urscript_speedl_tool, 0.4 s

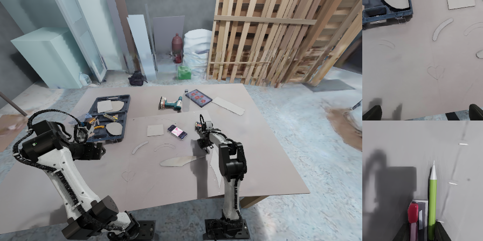R 154 856 543, -14 95 29, 92 2 39, 29. L -389 537 308, 0 88 48, 100 0 -1, 94. Camera 872, 0 74 68, 100 0 0

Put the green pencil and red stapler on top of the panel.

speedl(in_tool([0.005, -0.003, -0.020, -0.01, 0.00, -0.01]), a=5) # right
rq_move(122) # right
speedl(in_tool([0.000, 0.000, 0.000, 0.00, 0.00, 0.00]), a=5) # left
rq_move(0) # left
